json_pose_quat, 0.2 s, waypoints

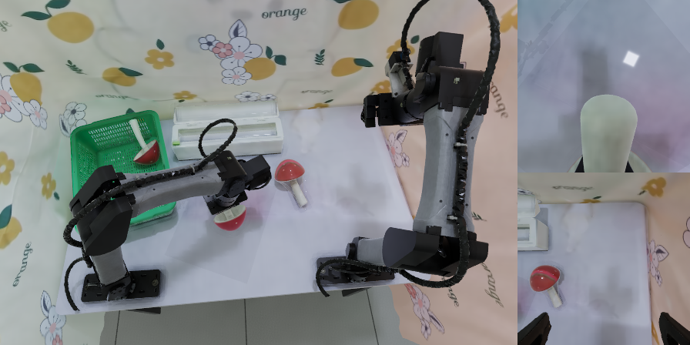R 282 -355 311, 48 1 -87, 1 -100 -1, 93. L 193 38 73, 19 19 -96, 41 -90 -10, 17. Camera -129 -44 868, 46 -3 -89, -7 -100 0
{"right": {"position": [0.282, -0.355, 0.311], "rotation": [0.006, -0.968, -0.003, -0.250], "gripper": 0.093}, "left": {"position": [0.193, 0.038, 0.073], "rotation": [0.074, -0.970, -0.205, -0.111], "gripper": 0.017}}

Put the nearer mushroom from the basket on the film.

{"left": {"position": [0.191, 0.046, 0.050], "rotation": [0.101, -0.968, -0.202, -0.109], "gripper": 0.000}}
